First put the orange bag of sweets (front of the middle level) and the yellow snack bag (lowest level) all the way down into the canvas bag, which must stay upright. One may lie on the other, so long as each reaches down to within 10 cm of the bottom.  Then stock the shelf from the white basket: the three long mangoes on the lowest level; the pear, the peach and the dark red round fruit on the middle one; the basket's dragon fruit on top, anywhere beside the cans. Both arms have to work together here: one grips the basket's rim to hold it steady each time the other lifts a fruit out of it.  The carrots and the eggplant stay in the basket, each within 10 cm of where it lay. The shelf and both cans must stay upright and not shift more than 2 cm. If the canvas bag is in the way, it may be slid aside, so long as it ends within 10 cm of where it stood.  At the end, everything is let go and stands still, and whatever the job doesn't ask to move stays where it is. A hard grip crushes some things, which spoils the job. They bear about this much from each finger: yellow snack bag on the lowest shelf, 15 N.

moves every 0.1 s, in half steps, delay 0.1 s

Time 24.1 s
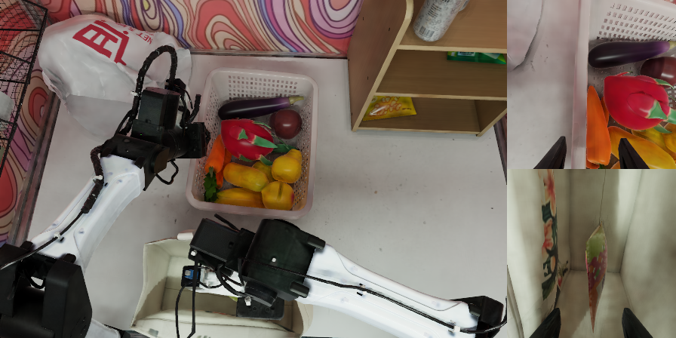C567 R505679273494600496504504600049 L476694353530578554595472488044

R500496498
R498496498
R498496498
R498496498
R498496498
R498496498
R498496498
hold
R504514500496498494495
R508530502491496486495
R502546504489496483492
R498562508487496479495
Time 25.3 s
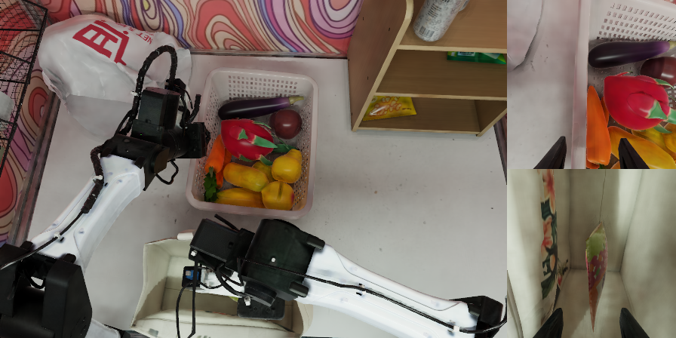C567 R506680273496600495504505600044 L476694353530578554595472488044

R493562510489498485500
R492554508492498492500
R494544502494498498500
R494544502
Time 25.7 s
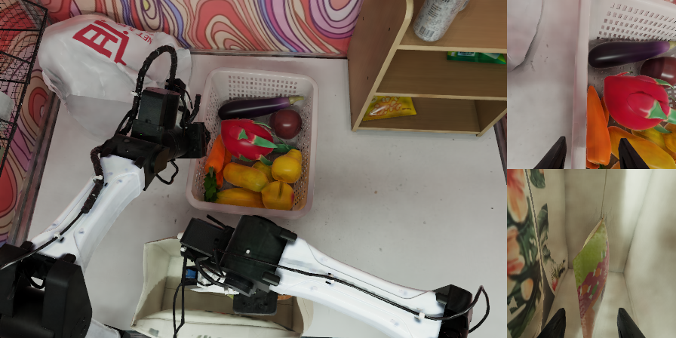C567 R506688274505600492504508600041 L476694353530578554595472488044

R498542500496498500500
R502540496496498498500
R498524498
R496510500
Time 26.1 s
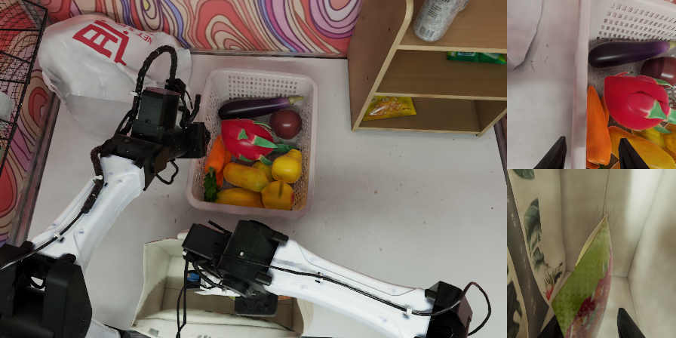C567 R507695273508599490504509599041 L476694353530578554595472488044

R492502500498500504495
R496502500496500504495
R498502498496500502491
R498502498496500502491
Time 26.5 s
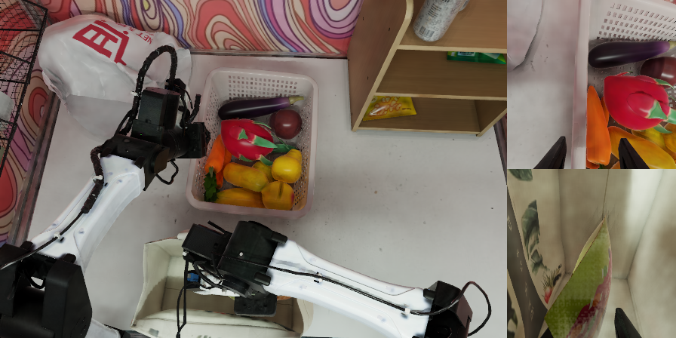C567 R506696274507599490504509599035 L476694353530578554595472488044

R498500498496498502491
R500500498498498502491
R500500500498500500491
R500500500500500500491
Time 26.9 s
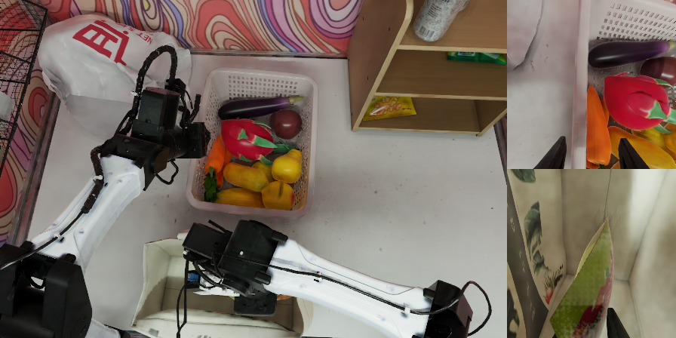C567 R506696273506599489504511599022 L476694353530578554595472488044

R500500500500500500491
R500500500500500500491
R500500500500500500495
R500500500500500500495
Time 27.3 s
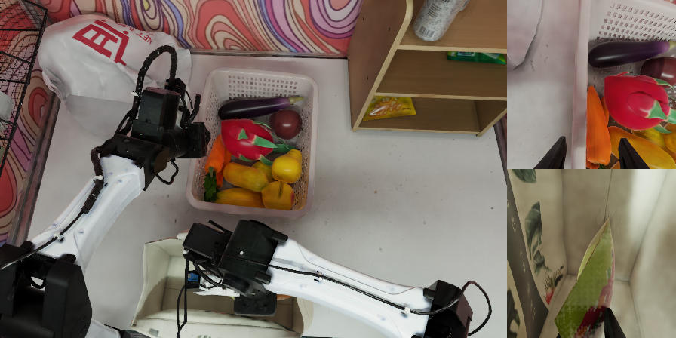C567 R506696273506599489504511599019 L476694353530578554595472488044

R502486506506500498495
R507472510512502495506
R503460512516502497500
R501448514518500499500
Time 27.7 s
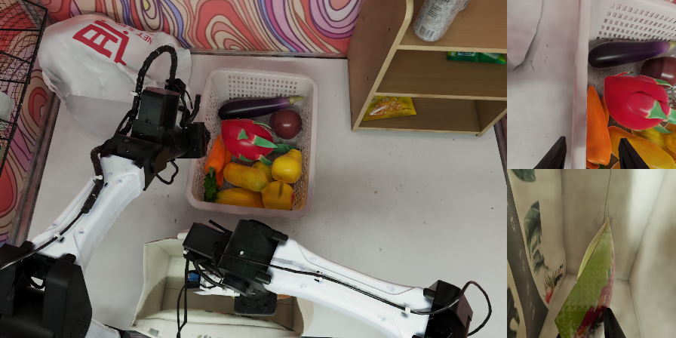C567 R506695274507599490504510599019 L476694353530578554595472488044

R493444514518500503500
R487446513518500505500
R490460507514502503500
R496474500510502499500
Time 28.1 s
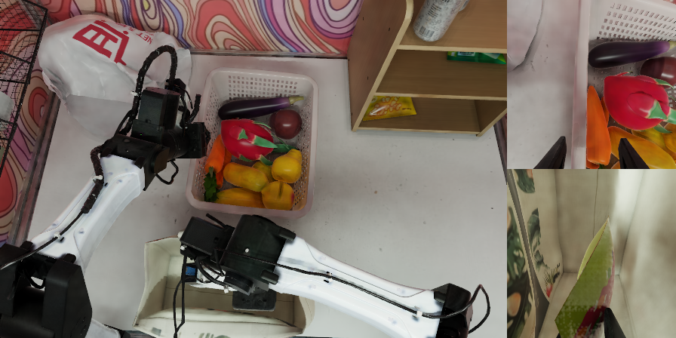C567 R505688277503600497503503600019 L476694353530578554595472488044

R500486498506502498500
R500488498
R496488498
R496488500
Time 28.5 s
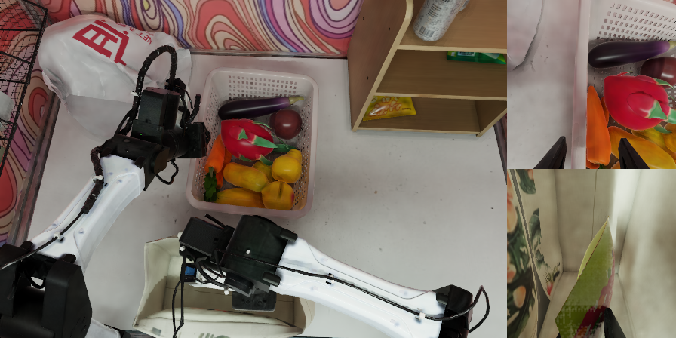C567 R505687276504600498504502600019 L476694353530578554595472488044

R496490500
R498496500
hold
hold
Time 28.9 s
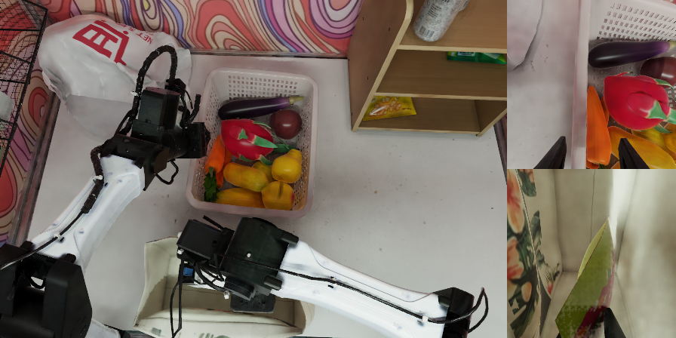C567 R505685276503600500504500600019 L476694353530578554595472488044

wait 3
R492514498496500500500
R486526499494500502500
R486536499492500502500
R488544499490502503500
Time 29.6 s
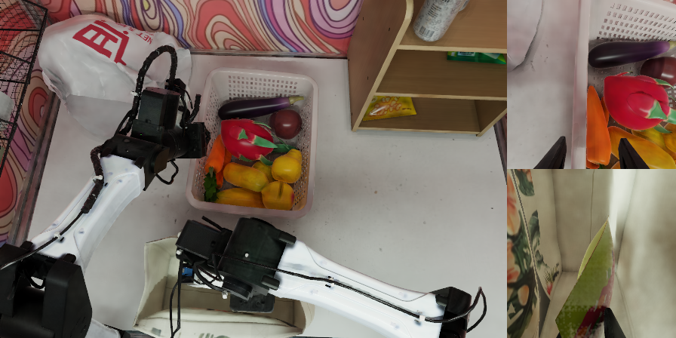C567 R504686277504600500504500600019 L476694353530578554595472488044

R496550496488502499500
R500552498486502497500
R498540498488502497500
R498528498492502498500
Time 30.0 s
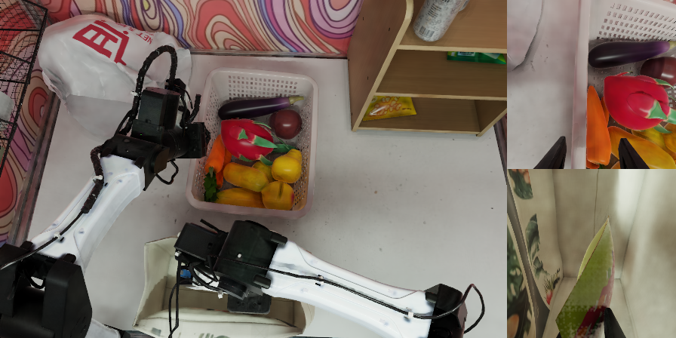C567 R503692276505600497505503600019 L476694353530578554595472488044

R500518500494502500517
R502512500494502502517
R504512500494502500511
R504512500494502500500
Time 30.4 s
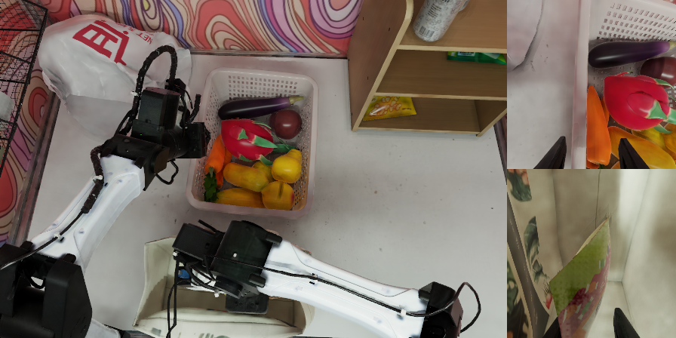C567 R503694276506600495505504600035 L476694353530578554595472488044

R504508502
R502506502
R510482495
R517458489
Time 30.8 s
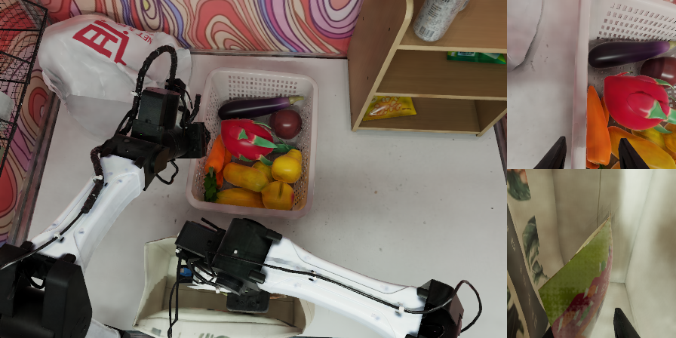C567 R503695276506600493506506600035 L476694353530578554595472488044

R505424490505498512500
R492392492509498526500
R490364493514498539500
R499354486516500545500
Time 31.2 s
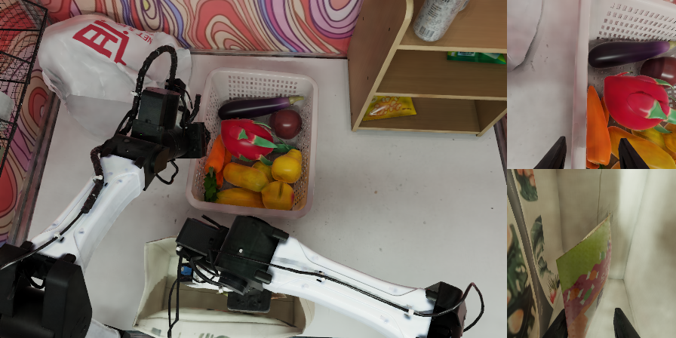C567 R503688276501600495506505600035 L476694353530578554595472488044

R511356481516500545500
R511362479516500545500
R509376482516500541500
R505390484514498539500
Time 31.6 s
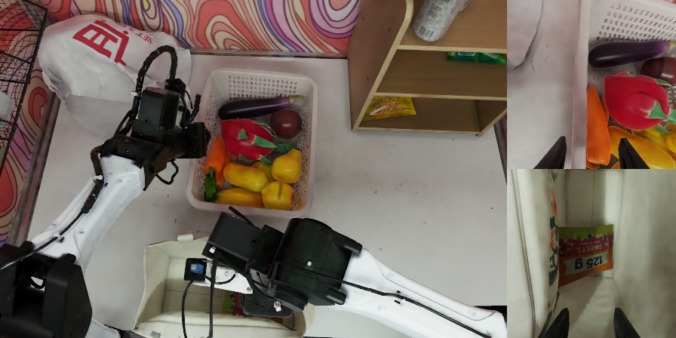C567 R505668274480598503506498600035 L476694353530578554595472488044

R497422486509498528500
R493450490507498520500
R488468493505498514500
R490476493503498510500
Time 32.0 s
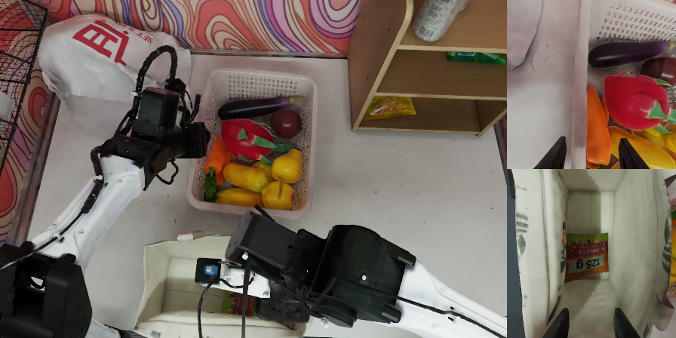C567 R506659274470595507506495600035 L476694353530578554595472488044

R490476493503498510500
R490476493505498510500
R492478494505500510500
R494482496502500508500
R496484502502502508500
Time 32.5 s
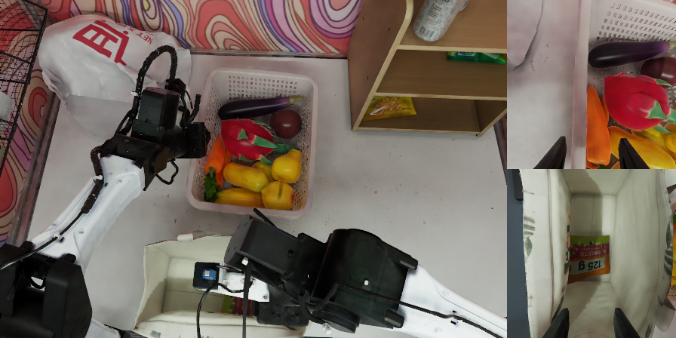C567 R505658272468595507505495600035 L476694353530578554595472488044

R496488502502502506500
R498494502
hold
hold
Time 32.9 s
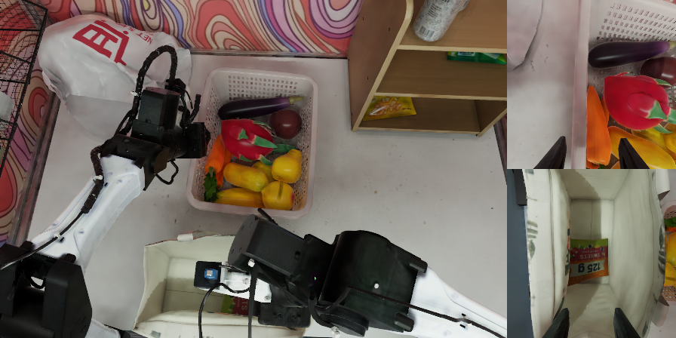C567 R505656272466594508506494600035 L476694353530578554595472488044

hold
R501490518499510512500
R502480532497520524500
R514478545494528532496
R529482559492534534500
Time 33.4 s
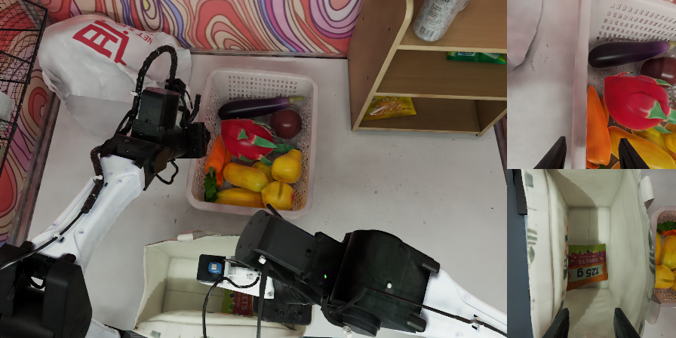C567 R505654274459591510511494599035 L476694353530578554595472488044

R534488566492536534494
R532492566492536534500
R528498569492536534495
R526502569492536536500
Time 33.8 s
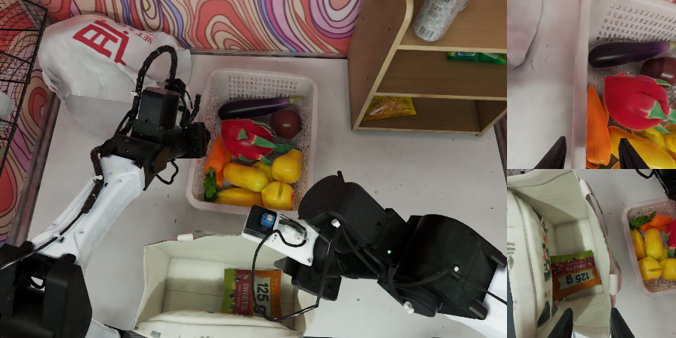C567 R514650284446583518532500595028 L476694353530578554595472488044

R526508569492536536495
R524510571492534538500
R524512573494534538495
R526516573494534540500
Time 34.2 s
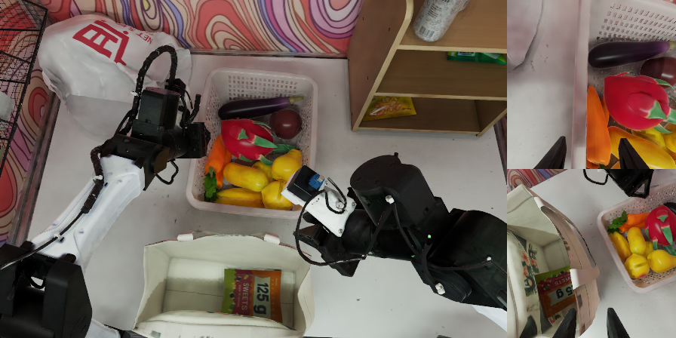C567 R522651294438574527551511586023 L476694353530578554595472488044

R528524573496536540495
R530526575496536540500
R532526574498536540495
R532524576498536540500
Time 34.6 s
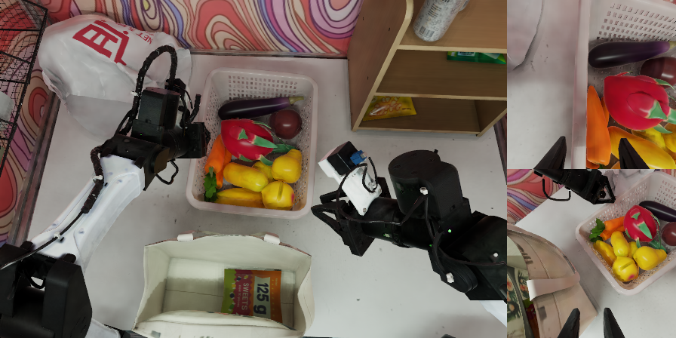C567 R530657304434564539565523572017 L476694353530578554595472488044

R534524574498536540495
R534522574500536540500
R536522574500536540500
R538522572502536540500
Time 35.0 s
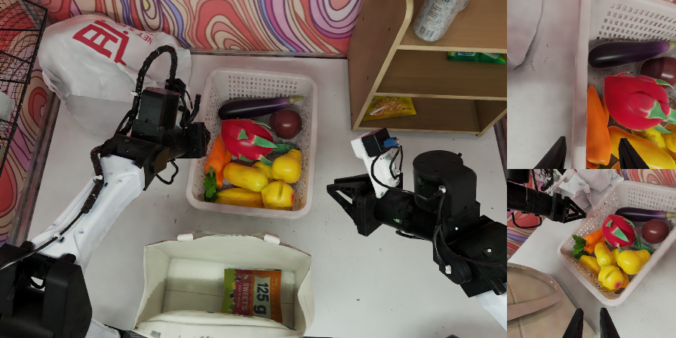C567 R537663314434554551574537556012 L476694353530578554595472488044

R542520572502536540500
R544520572504536540500
R546518572504536540495
R546522572504538540495
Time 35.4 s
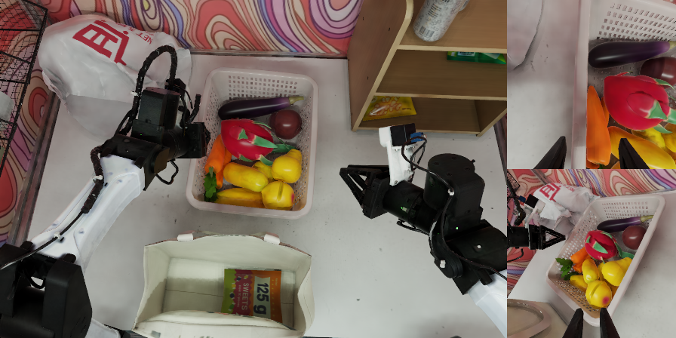C567 R545668324437544564576552539011 L476694353530578554595472488044

R548528572502538540500
R550534573502538538500
R556534573502540538500
R558532573502542536500
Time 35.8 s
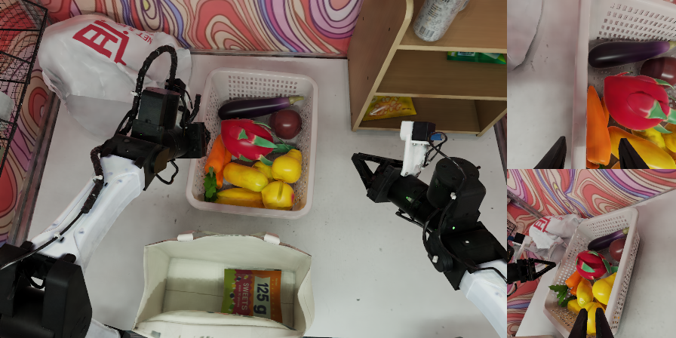C567 R552674333443535574571566524006 L476694353530578554595472488044

R562532571502544536500
R564532569504544536500
R566536567502544536500
R567538565502544538500
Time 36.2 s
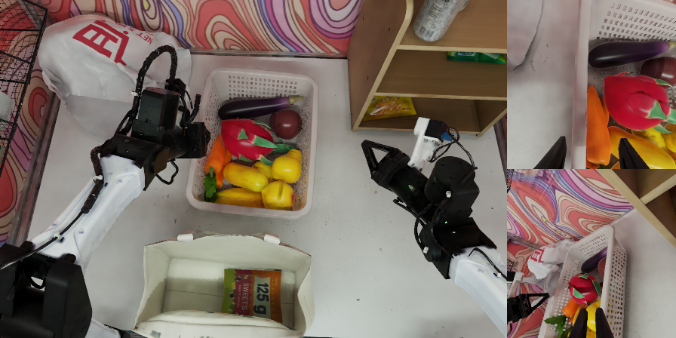C567 R559681342452529583562578508006 L476694353530578554595472488044

R567538563502546538500
R569540560502546536500
R571542558502546536500
R573542558502546536500
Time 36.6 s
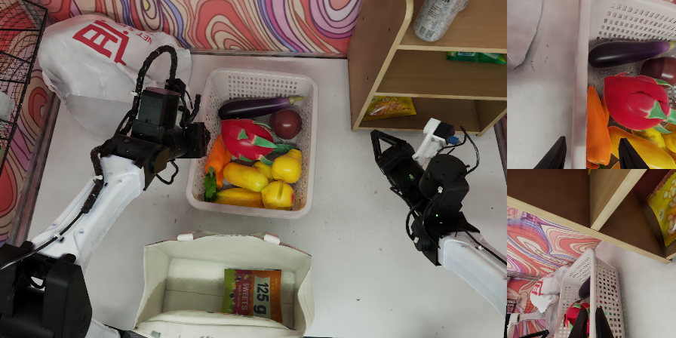C567 R567688351465525590547588494006 L476694353530578554595472488044

R573540558502548536500
R573534558504548536500
R573526564506548536500
R573518562508548534500
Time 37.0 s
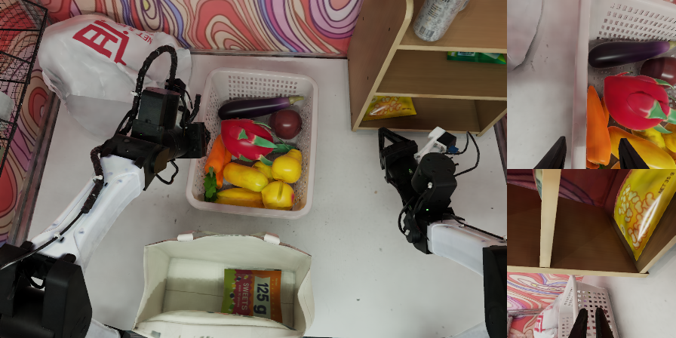C567 R574699359480526594529594480006 L476694353530578554595472488044

R561510547509538524500
R554510537507532520500
R548512534507528516500
R548516534505528514500
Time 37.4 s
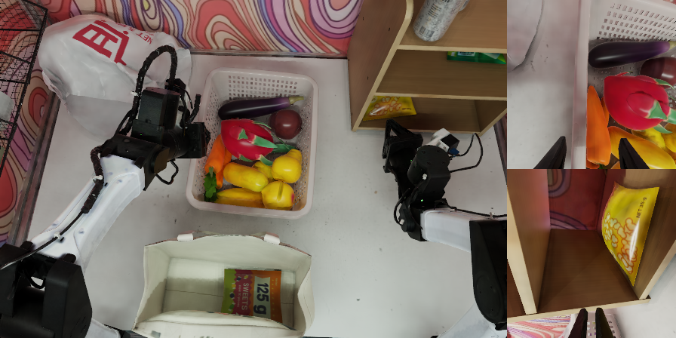C567 R580702365492525597513596477006 L476694353530578554595472488044

R544520528503524512500
R537516520502520508500
R533514518504518506500
R531514518504516504500
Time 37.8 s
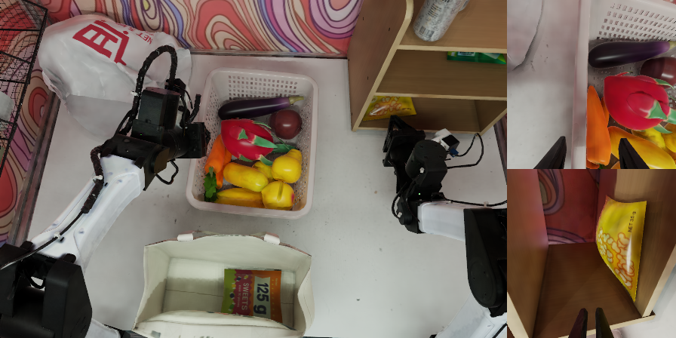C567 R583705369498525597504597475006 L476694353530578554595472488044

R529516519502514502500
R529516519502512500500
R529516517502512500500
R529518515502512500500
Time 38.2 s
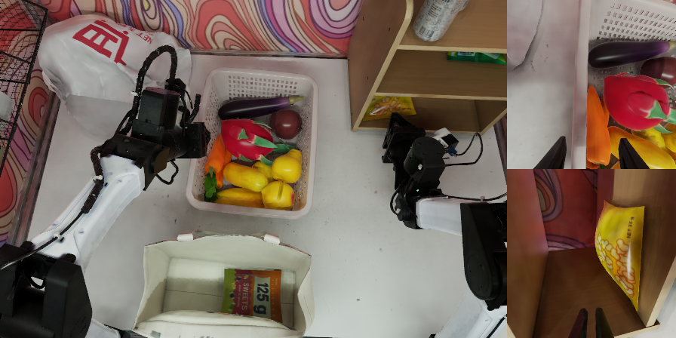C567 R584706371500524597501597476006 L476694353530578554595472488044

R526516509502512498500
R524512507502510498500
R522508505502508498500
R522508505504508498500
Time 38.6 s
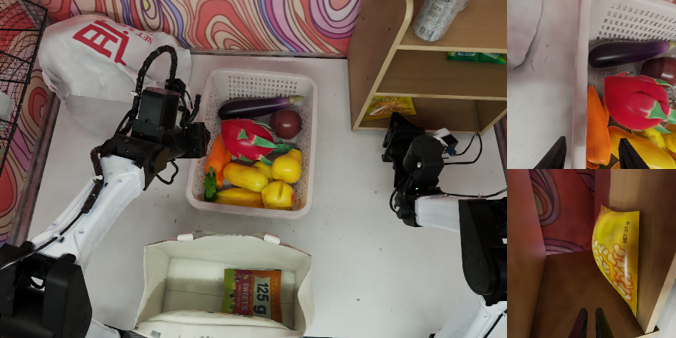C567 R585707372501525597499597475006 L476694353530578554595472488044

R522508505502508496500
R522508505502508496500
R518506503502506496500
R510502501
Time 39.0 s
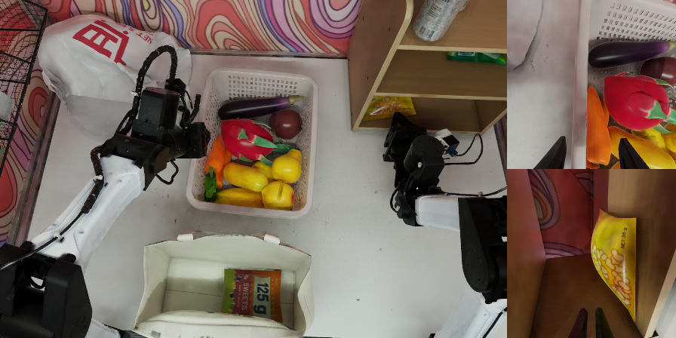C567 R587708373504525597499597475006 L476694353530578554595472488044

R504500502
hold
hold
hold
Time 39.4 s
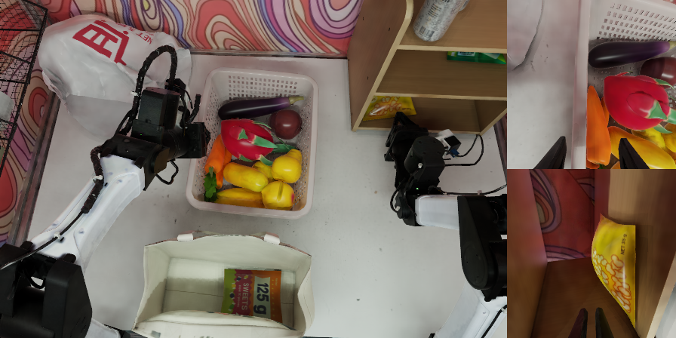C567 R588708373505524597499597476006 L476694353530578554595472488044

hold
R501508522496500500500
R500514544494500500500
R503516562492500500500
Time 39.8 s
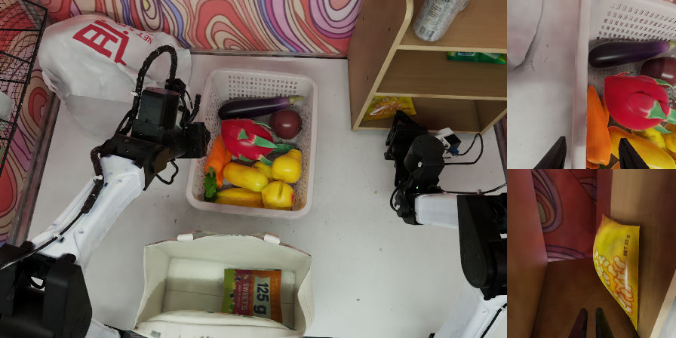C567 R588707375505522597500597477006 L476694353530578554595472488044

R505522562490498501500
R505528560488498501500
R503532558486498501500
R499534556484496501500
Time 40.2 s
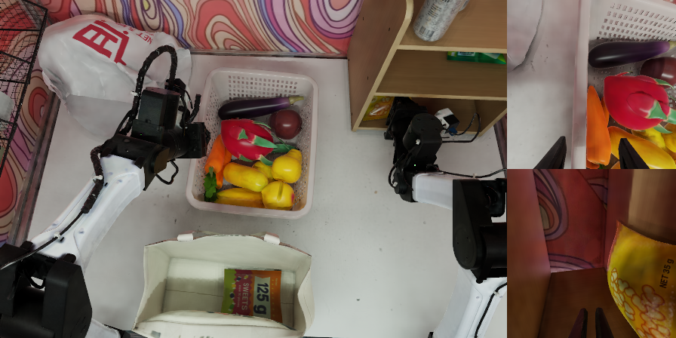C567 R590706387507521598500598479006 L476694353530578554595472488044

R497536552482496501500
R498536544480496501500
R498532538480496501500
R495534524480496503500
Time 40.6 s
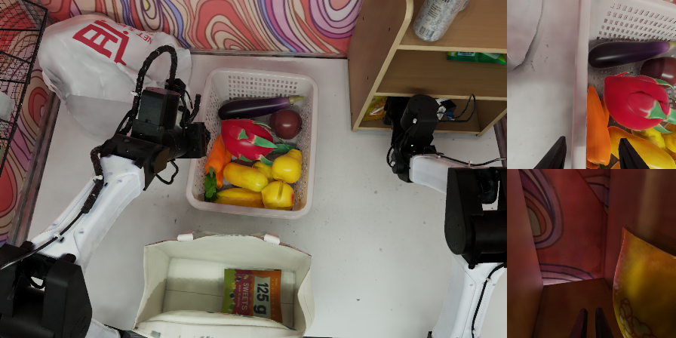C567 R590708397507524597500597476006 L476694353530578554595472488044

R495536516480496503500
R494542506482496503500
R494546502482496503500
R494542496484496503500
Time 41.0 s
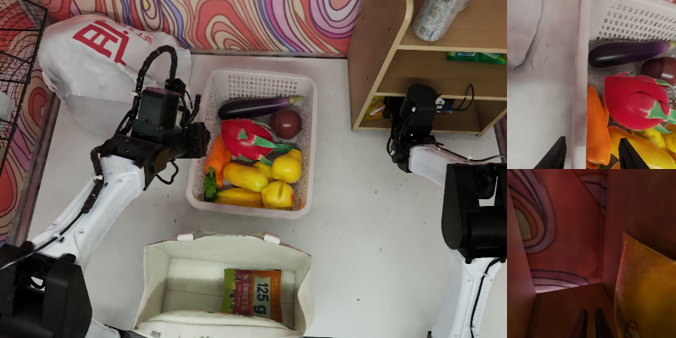C567 R591709401507528596500596472006 L476694353530578554595472488044

R494534494486496503500
R493516480492496502500
R492508468496496502500
R492508452
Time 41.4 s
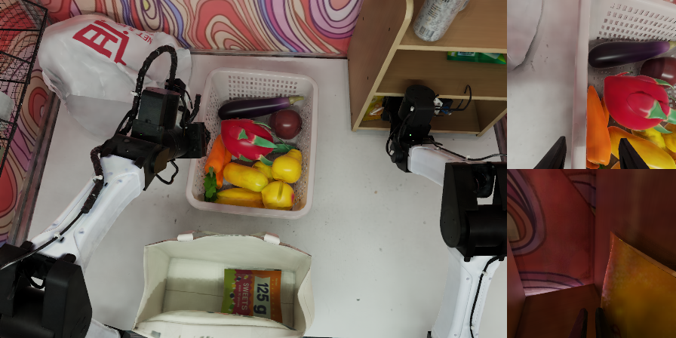C567 R591712400507530595500595470006 L476694353530578554595472488044

R491506440496496502500
R489506435494496502500
R489506435492496502500
R487508435492496502500
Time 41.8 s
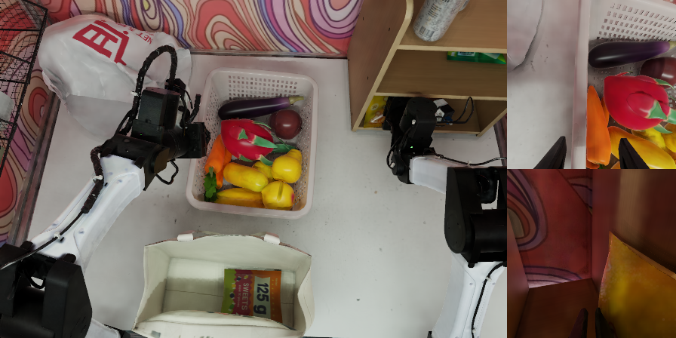C567 R591713394507529596500596471005 L476694353530578554595472488044

R487510435490496503500
R487510441490496503500
R487514445490496503500
R488514455490496503500
